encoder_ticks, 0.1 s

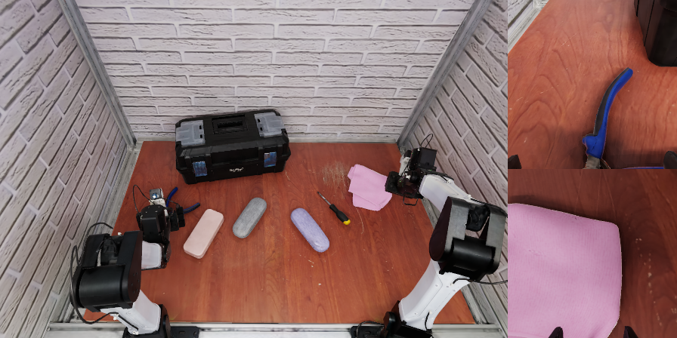R joints -16 107 75 -25 -5 3, 457 -430 85, 54 -8 -84, -29 -95 -9, 38. L joints 6 92 21 43 -8 0, 375 364 56, 85 22 -48, 22 -97 -6, 92. Camera -117 66 887, 63 -1 -78, 0 -100 1
1860,3266,2899,1769,1996,2079,38,2116,3093,2287,2533,1956,2046,92

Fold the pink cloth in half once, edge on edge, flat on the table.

1859,3354,2990,1736,2020,2057,38,2116,3093,2287,2533,1956,2046,92
